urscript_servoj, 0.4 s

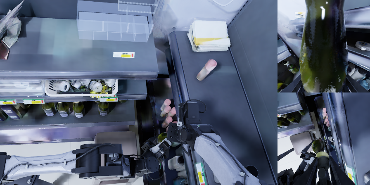R joints 18 91 51 -33 11 11, 310 -234 46, 32 -7 -94, 9 -99 11, 29. L joints -70 170 97 56 -42 -6, 309 -217 -103, 86 -46 -21, -48 -87 -10, 66. Camera 4 0 828, 48 -4 -88, 25 -95 18
servoj([0.3195, 1.5799, 0.8856, -0.5723, 0.1873, 0.1835]) # right
rq_move(174) # right
servoj([-1.2280, 2.9613, 1.6946, 0.9850, -0.7325, -0.1094]) # left
rq_move(71) # left

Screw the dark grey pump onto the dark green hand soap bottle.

servoj([0.3817, 1.6131, 0.9319, -0.6289, 0.3248, 0.6639]) # right
rq_move(255) # right
servoj([-1.2283, 2.9559, 1.6918, 1.0159, -0.7274, -0.1039]) # left
rq_move(186) # left
